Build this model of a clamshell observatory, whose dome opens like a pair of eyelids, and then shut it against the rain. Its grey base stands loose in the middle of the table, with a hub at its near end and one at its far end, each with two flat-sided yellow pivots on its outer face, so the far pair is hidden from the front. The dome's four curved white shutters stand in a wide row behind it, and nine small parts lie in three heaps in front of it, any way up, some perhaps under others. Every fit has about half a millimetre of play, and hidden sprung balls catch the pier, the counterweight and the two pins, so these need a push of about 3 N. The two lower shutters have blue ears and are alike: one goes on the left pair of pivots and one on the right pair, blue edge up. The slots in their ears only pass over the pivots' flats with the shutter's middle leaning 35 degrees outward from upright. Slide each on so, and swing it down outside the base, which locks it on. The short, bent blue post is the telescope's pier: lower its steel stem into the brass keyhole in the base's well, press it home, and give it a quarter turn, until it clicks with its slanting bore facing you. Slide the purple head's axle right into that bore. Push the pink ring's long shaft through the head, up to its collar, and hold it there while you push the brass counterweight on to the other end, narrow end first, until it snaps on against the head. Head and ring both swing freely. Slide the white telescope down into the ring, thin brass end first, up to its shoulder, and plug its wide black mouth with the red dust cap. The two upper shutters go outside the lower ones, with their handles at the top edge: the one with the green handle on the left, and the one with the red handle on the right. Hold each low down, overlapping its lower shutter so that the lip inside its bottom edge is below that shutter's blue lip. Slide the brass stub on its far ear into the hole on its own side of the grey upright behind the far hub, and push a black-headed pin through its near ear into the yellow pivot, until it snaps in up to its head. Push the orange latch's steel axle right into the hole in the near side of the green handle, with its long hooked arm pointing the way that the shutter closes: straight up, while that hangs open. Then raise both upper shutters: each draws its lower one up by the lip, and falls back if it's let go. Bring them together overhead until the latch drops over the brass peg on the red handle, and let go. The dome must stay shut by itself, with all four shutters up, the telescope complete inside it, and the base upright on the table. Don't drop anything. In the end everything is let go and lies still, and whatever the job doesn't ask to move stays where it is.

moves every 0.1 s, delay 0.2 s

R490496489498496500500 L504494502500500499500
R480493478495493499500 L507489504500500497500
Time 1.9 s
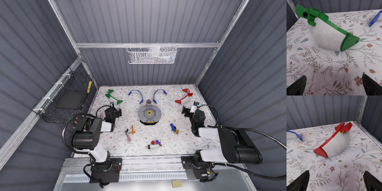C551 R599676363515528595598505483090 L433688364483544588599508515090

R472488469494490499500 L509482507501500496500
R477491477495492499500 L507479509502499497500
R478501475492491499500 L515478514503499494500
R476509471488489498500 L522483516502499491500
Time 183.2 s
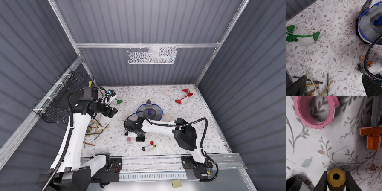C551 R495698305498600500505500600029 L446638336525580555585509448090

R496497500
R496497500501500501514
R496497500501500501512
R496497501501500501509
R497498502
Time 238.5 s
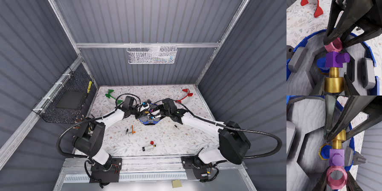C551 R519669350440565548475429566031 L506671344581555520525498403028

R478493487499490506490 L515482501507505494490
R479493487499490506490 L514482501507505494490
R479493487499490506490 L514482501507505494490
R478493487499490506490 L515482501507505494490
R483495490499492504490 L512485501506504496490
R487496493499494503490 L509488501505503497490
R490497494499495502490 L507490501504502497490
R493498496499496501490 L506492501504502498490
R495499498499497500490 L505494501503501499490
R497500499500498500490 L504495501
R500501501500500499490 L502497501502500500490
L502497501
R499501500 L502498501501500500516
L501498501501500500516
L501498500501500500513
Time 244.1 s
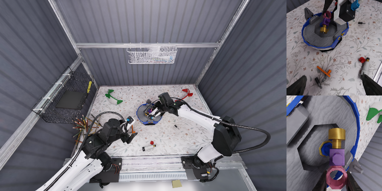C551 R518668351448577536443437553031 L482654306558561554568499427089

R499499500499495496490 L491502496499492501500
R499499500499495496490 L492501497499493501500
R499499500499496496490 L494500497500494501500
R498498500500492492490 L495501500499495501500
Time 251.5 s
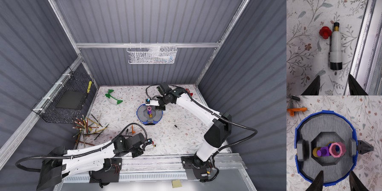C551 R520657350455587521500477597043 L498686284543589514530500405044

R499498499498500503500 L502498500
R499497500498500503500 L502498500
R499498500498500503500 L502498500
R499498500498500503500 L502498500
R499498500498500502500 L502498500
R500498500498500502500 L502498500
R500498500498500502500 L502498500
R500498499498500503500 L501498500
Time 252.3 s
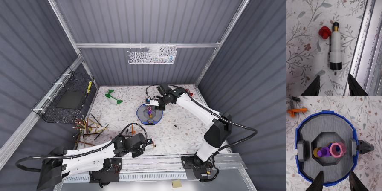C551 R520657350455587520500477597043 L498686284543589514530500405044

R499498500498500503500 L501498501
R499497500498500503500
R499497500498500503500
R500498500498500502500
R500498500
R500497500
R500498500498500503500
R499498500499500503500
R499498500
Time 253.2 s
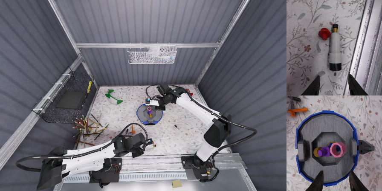C551 R520657350455587520500478598043 L499685284544589514529500404044

R499498500
R499498500 L503509500
R499498500 L505516500
R499498500 L505518501
L504520500
L502520500
L502518499
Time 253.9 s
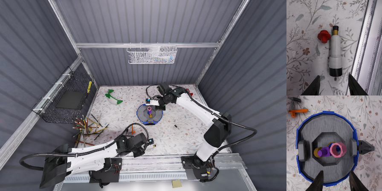C551 R520657350454587519500479598043 L501688284544589513529500404044

L500517499
L500515499
L499514499
L498515499
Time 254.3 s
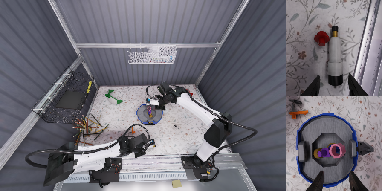C551 R519657350453586519501479598043 L502691285544589513528500404044

L498515499
L497515499
L496513499
L495510498
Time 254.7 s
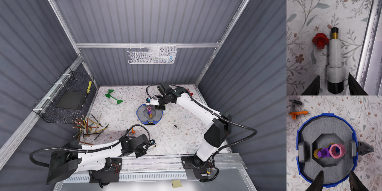C551 R519657350453586519501479598042 L503694285545588513528500404044

L494508498
L493508498
L493509497
L493509497
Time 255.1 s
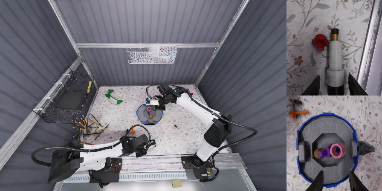C551 R519657350453586519501479598042 L504694285545588514528500404044

L493509497
L492509498
L492509498
L493507498
L495505499
L495505499
L495505499
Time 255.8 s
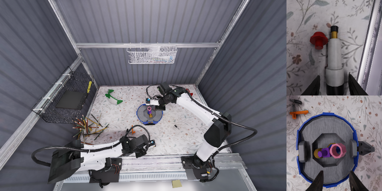C551 R519657350453586519501479598042 L503695285545588513528500404044

L495505499
L495505499
L496504499
L498502500
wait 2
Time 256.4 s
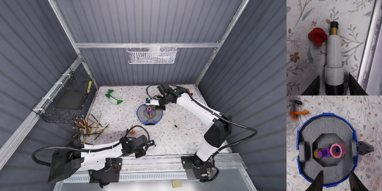C551 R520657350453586519501479598042 L502696284544589513529500404044

hold
L500501500500500499472
L500501500500500499472
L500500500500500499484
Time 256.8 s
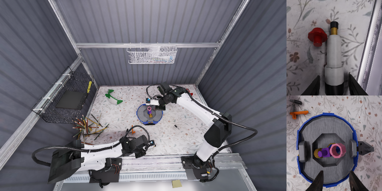C551 R520657350453586519501479598042 L502696284544589513529500404038

L499500500500500500489
L499500500500500500489
L499500500500500500489
hold
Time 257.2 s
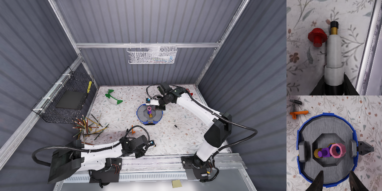C551 R520657350453586519501479598042 L503697284545588513529500404027

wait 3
R500500501495507501500
R499500501491513502500
R499500501487518504500 L498490500
R497499503485520505500 L497479500
R496499504484521505500 L498470501499498500490
R494501504483522506500 L502462504499497498490
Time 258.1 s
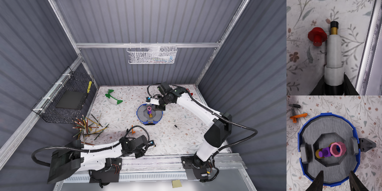C551 R520657349454587519512486598042 L502696284544589513529500404027

R493504502481522505500 L505463508496491497490
R493505501480522505500 L503467511493487496490
R492504501481522506500 L504470512490483495490
R493504501481522506500 L505470513488480494490
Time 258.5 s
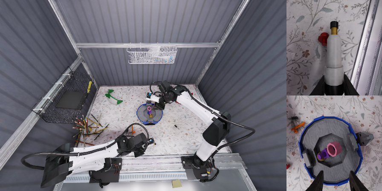C551 R520656351454587518534499594042 L502687285545588514533498406027

R493504500481522505500 L508469514488479492490
R492503502481522505500 L509468515487478491490
R492504501481522505500 L510470514487479491490
R493504501481522505500 L510470514486479491490
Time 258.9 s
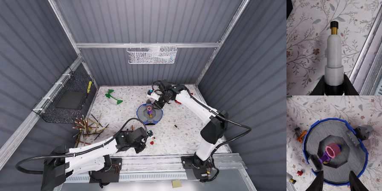C551 R520656351454588515554514583042 L502680290546587515551488415027

R493504501480522505500 L511471514486479491490
R493503502480522504500 L510472515486479491490
R492503502481521504500 L510473516485479490490
R493504500481521504500 L510473516485479490490
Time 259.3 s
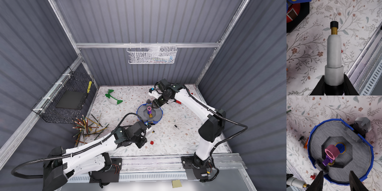C551 R520656351454588512570527566042 L503673295550585516567474430027

R493504500480521504500 L511473516485479490490
R493504500480522503500 L512473516485480490490
R493504502480522503500 L511473517485480489490
R493505500480522503500 L511473518485480489490
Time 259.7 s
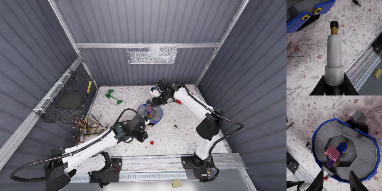C551 R519656352454588508581538545042 L505667300553583516577460451027

R493505500480522503500 L511474517485480489490
R493504500480522502500 L512473517484481489490
R493504501481521502500 L512474518484481488490
R493504501481521502500 L512474519484481488490
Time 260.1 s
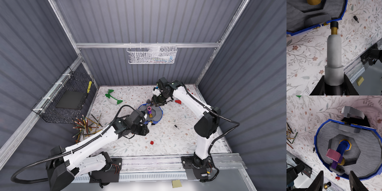C551 R519656352454589505588544519042 L506662306557581517582448475027

R494505500480522502500 L512475518484482488490
R494505501480522502500 L512475519484482487490
R494505501480522501500 L512475519484482487490
R494505501480521501500 L512475520484482487490
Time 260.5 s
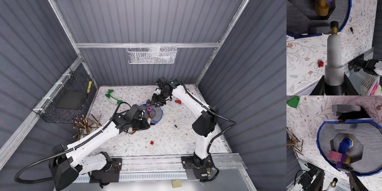C551 R518656352454589501588546492042 L508657312560578517579439500027

R494505500484515501500 L514474521484483486490
R495505499489509501500 L514474523484483486490
R496505499492504501500 L514475523484484485490
R496505499495501501500 L515475523484484485490
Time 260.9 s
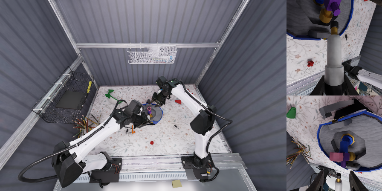C551 R517656352454589498585544469042 L509654317564575517571434525027

R496505500496500501500 L513478517489489488490
R495505500497500500500 L513478516490490488490
R495506500497499500500 L512479516491491489490
R495506500497499500500 L511479518491491489490
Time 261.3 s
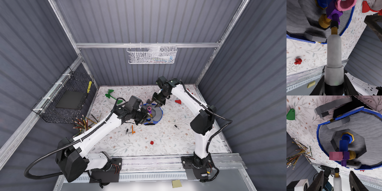C551 R518656352453588497584543466042 L510651322568572516559434546027

R495505501497499500500 L510481515494494490490
R495506501497499500500 L510482513495495491490
R495506501497499500500 L510482512495496491490
R496507500497499500500 L510482514495495491490
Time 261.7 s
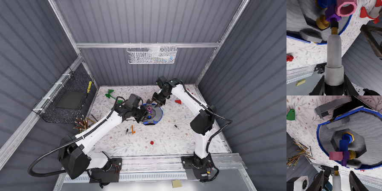C551 R518656352453588497583543465042 L511650326570569516550436558027

R496507500497499500500 L510483515495495491490
R496507500497498500500 L510483514495495491490
R495507500497498500500 L509483511497497492490
R496507500497499500500 L508483509499499493490
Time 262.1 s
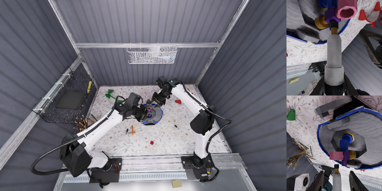C551 R517656352453588497583543465042 L512649328572568516544438565027

R495507501497499500500 L507484507501500494490
R495506501497498501500 L507484507502501495490
R495506500497498501500 L507485507502501495490
R495506500497498501500 L506486506502502495490
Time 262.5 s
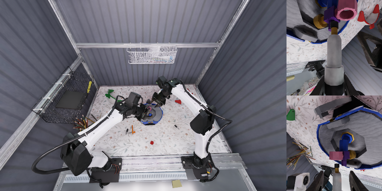C551 R518656352453588497583543465042 L513649329573567516541439568027

R495506501 L506486506502502495490
R496506501 L506486506503502495490
R496506501 L506487506503501496490
R496506501 L506487506503501496490
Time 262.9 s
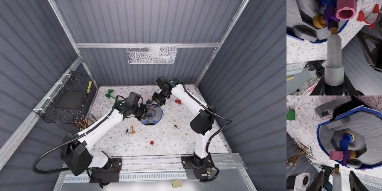C551 R517656352453588497583543465042 L513648329573566516540439569027

R496506501 L506487506502501496490
R495506500 L506487506502501496490
R496506500 L506487506502501496490
R498504499 L506487506503502496490
L506487506503502496490
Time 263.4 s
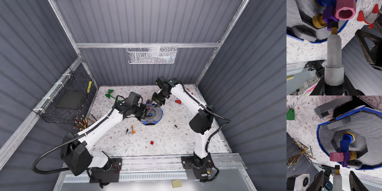C551 R517657352453588495583542464042 L513648329573566516540439569027

L505489505502501496490
L504491504502501497490
L504491504502501497490
L504492504502501497490
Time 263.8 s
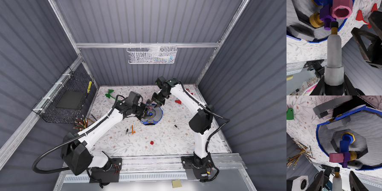C551 R517657352453588495583542464042 L513647330574565516540438568027

L504492504502501497490
L504492504502501497490
L503492503501501497490
L503492503501501497490
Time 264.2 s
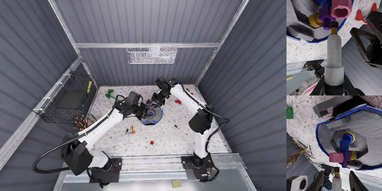C551 R517657352453588494584542465042 L513647330574565516539438568027

L503493503
L503493503
L503493503
L503493503
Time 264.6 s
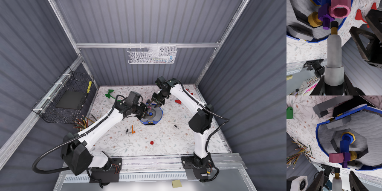C551 R516657352453588494584542465042 L513647330575565516539438568027

R496506500502501499500 L502496506502501498490
R493511500503501498500 L501499507502500498490
R493513501503501497500 L500502507
R493513500503501497500 L499505506502500498490
R493511500503501498500 L499508506502500498490
